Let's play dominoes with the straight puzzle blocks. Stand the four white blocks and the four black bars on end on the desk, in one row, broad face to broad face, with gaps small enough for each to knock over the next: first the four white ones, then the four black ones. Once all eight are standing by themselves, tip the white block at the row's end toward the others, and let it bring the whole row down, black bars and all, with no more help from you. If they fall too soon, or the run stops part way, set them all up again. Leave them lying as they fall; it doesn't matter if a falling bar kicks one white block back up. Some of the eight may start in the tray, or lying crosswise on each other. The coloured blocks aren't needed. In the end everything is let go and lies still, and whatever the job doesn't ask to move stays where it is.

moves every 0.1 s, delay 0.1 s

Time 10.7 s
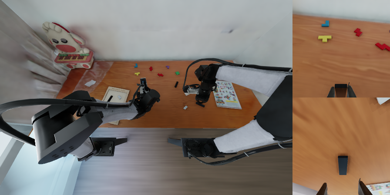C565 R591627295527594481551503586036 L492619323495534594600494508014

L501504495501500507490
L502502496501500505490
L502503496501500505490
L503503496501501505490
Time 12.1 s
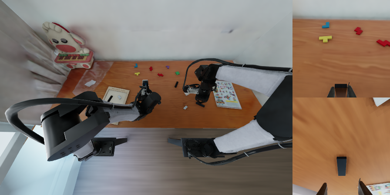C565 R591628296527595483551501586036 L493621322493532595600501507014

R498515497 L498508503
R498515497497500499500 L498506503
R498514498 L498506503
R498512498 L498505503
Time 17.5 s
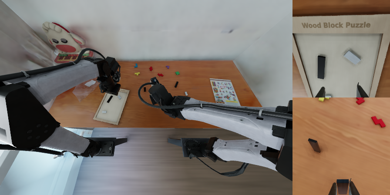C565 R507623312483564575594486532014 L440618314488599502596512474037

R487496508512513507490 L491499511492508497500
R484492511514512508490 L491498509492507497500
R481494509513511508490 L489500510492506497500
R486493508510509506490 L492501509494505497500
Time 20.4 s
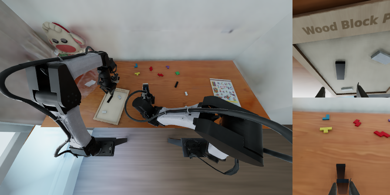C565 R491626318494534594600499507014 L430625318486595471592502461037

R500509503 L499516496
R500508503 L499516493
R500507503 L498516492
R500506502 L498513492
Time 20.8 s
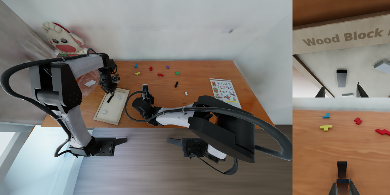C565 R491628319494534594600499507014 L430628320486595472592502461037

R501505502 L498513492
R501505502 L499513493
R501505502 L499513493
R502504502 L499512492
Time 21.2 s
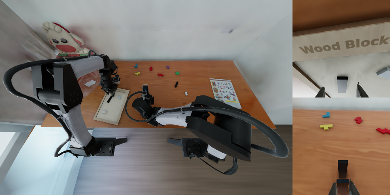C565 R491629319494534594600499507014 L430630320486595472592502461037

R502504502 L499510492
R502504502 L499508492
R502504502 L499507492
R501504501 L499507493
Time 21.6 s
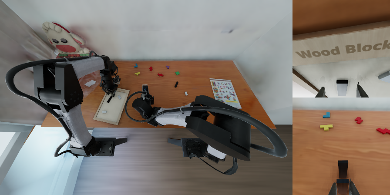C565 R491629319494533594600499507014 L430631319486595472592502461037

R501504500 L499507493
R501504500 L499505494
R501504500 L500503496
R501504500
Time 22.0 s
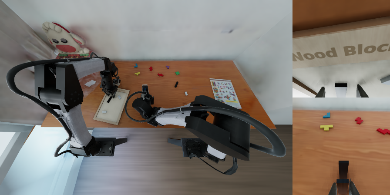C565 R490629319493533594600499507014 L430633318486594470592501461037

R501504500
R501504500
R501504500
R501504500
R501503500
R501503500
R502503500
R502503500
R502503499
R501503499
R501503499
R501503499500500500537 L500499500500500500471
R501502499500500500537 L500499500500500500471
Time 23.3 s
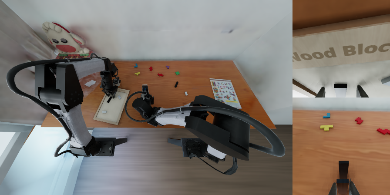C565 R490629319493533594600499508020 L430633317487594470592501461029

R501500499500500500524 L498499502501500501488
R501490500 L498499501500500501495
R501489500502501502500 L498499501500500501495
R501489500502501502500 L498499501500500501495
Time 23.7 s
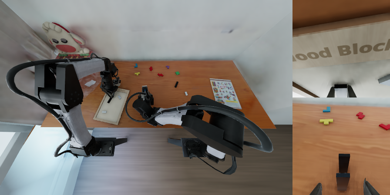C565 R491633318493536593600497509050 L430633317487594470592500461014

R500489501502501502500 L499500501
R500484497502501502500 L499494501
R500480494502501502500 L500488501
R501472487 L503478503502500499490
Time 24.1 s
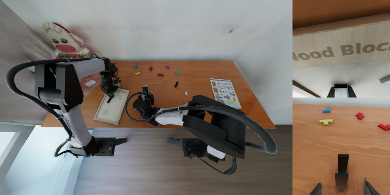C565 R491631318493536593600497509050 L430633317486594470592501461014

R503468481 L505468504504499499490
R510467483498502503500 L515465506510498498490
R517469488496503505500 L524463507516497497490
R525478501492505508500 L532466504521496496490
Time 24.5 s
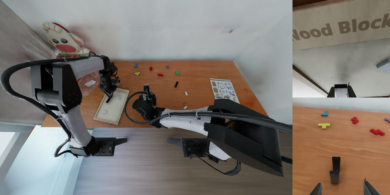C565 R495623314495538592600494508050 L430628316486594470592501461014

R529488508487506509500 L537474498523494495490
R532498516483507509486 L538481492522493494490
R527499518482507512486 L537483490521491494490
R520496520482506514493 L538485490521491493490
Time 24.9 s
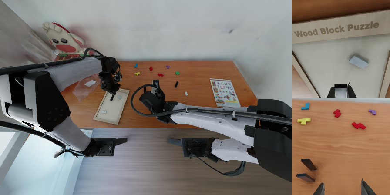C565 R509621315503552585600494500040 L440621316489599496593509464014

R516492522482506516500 L537486490521491493490
R515492523482506515500 L536486490521491493490
R515493524482505515500 L534487490521490494490
R514494524483505514500 L532487491522490495490
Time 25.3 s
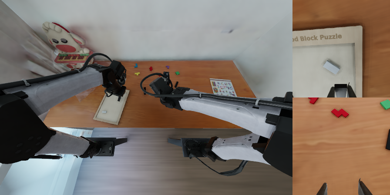C565 R521622320508571570599499489036 L452619313496598520595510471014

R515497524482505513500 L531488492522489496490
R515502524481505512500 L529489492523489496490
R516508525480505511500 L528489494523489496490
R517511524480504510500 L526489494523489496490
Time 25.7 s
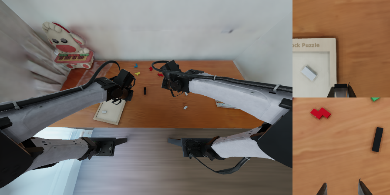C565 R531619327508584553598505479036 L464618310500590544597511479014

R517510524480504510500 L526489496524488495490
R518508525481503510500 L525489497525488495490
R518509527481503510500 L524490498525488495490
R519510527481503509500 L523492500525488496490
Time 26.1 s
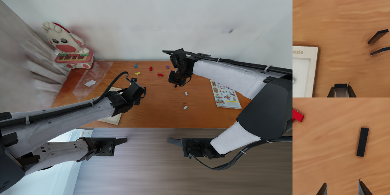C565 R542621333506595531595505468036 L476618308502576565599509487014

R519511527482503509500 L521498500523489497490
R508510520489501508500 L510502499515491500490
R507510519491501508500 L507503500514491501490
R507509516489501507500 L510502503515492499490
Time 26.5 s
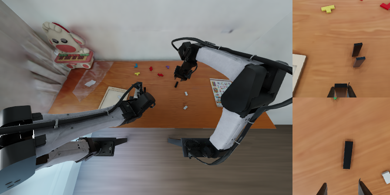C565 R551622339502599513592503461036 L484618308500559580600506496014

R508511518489502506500 L512504501515494499490
R507513516493501505500 L506504499510495501490
R503514512493501505500 L504503499509495501490
R500513510493501505500 L506502500509496500490
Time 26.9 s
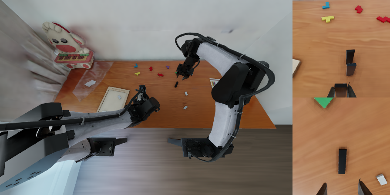C565 R555623343499600501591502458036 L489620309497548588600504501014

R500514510493501505500 L508502499509496500490
R501516509493501504500 L507503499508497500490
R500515508495501504500 L506502499507497500490
R498515507495501504500 L506501499507498500490
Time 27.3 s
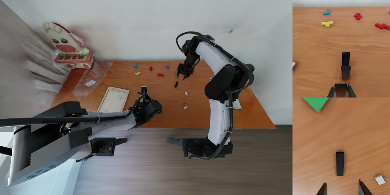C565 R556624345497600494590500456036 L491621309495540592600502504014

R497516504494502504500 L506501499507498501490
R496517504494502504500 L506502498506498501490
R496516503496501503500 L503502497504499503490
R496512503497501503500 L503500497502500502490
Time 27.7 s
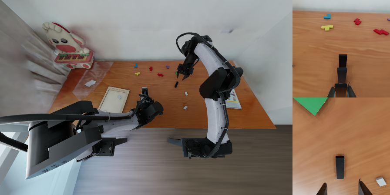C565 R557627345495599489589499455036 L493622310493534594600500507014

R496508503 L503498497
R497508502 L503499497
R497509502 L503499497
R497509502 L503499497
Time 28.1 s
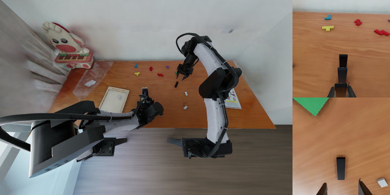C565 R556627346494599489589500455036 L493622310493533594600500508014

R498508501 L503499498
R499506500 L502499499
hold
hold
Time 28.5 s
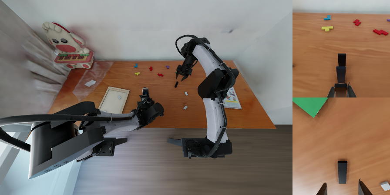C565 R556629346493599487589501454036 L493622309493533594600501507014

hold
hold
hold
R500507499 L501503501
R500512498498500501500 L501506502
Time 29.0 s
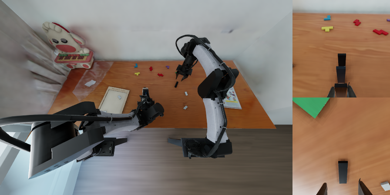C565 R556629346492599487589501454036 L493622309493533594600501507014

R501515496496500501500 L501507503
R501515496496500501500 L500505503
R500516496496500501500 L500504503
R499514497497500501500 L499503503
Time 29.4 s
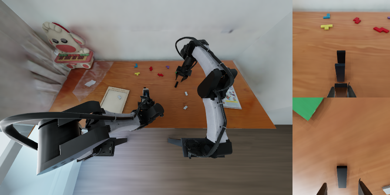C565 R556632345491598485589501454036 L494624309493532594600502507014

R499511497 L499503503
R500512497497500501500 L499504502
R500513496495500502500 L499504502
R500513497496500501500 L498504502
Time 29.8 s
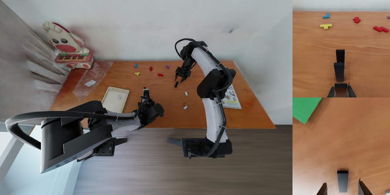C565 R556634345490598484588501453036 L494625310493532594600502507014

R500509500 L498504502
R499503501 L498504501
L498504501
L498504501
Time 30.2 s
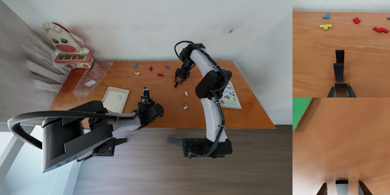C565 R556637345490598481588500453036 L494625310493532595600501507014

L498504501
L498504500
L499503500
L499503500
